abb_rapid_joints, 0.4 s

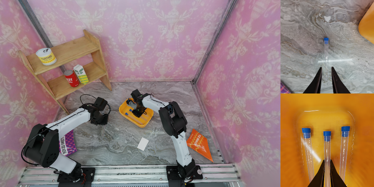R joints 33 124 93 -45 -5 -19, 382 -42 20, 14 20 -97, 80 -60 -1, 12. L joints -23 90 59 -45 -5 -19, 299 192 68, 26 -1 -97, -7 -100 0, 23. Camera -115 -55 870, 64 -1 -77, -2 -100 0
T_ROB_R: MoveAbsJ [33.4,123.9,92.7,-45.2,-5.0,-19.4], vmax, fine, tool0;
T_ROB_R: g_MoveTo 12.0;
T_ROB_L: MoveAbsJ [-23.1,90.1,59.1,-44.8,-4.8,-19.1], vmax, fine, tool0;
T_ROB_L: g_MoveTo 23.1;

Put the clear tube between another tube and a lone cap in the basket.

T_ROB_R: MoveAbsJ [33.6,124.2,93.1,-44.1,-5.2,-19.6], vmax, fine, tool0;
T_ROB_R: g_MoveTo 0.0;
T_ROB_L: g_MoveTo 22.7;
